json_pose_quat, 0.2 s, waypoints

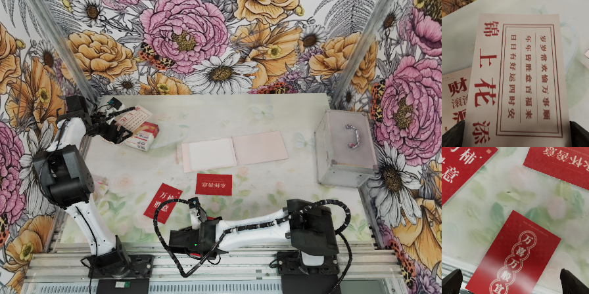R 102 44 81, 49 14 -86, 29 -96 1, 95. L 485 359 130, 51 -43 -75, -62 -79 4, 90. Camera -150 -13 966, 54 -1 -84, -2 -100 0
{"right": {"position": [0.102, 0.044, 0.081], "rotation": [0.035, -0.954, -0.140, -0.262], "gripper": 0.095}, "left": {"position": [0.485, 0.359, 0.130], "rotation": [0.131, 0.886, -0.298, 0.331], "gripper": 0.090}}

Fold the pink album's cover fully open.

{"right": {"position": [0.077, 0.043, 0.072], "rotation": [-0.010, -0.964, -0.046, -0.264]}, "left": {"position": [0.505, 0.408, 0.131], "rotation": [0.083, 0.910, -0.222, 0.341], "gripper": 0.087}}
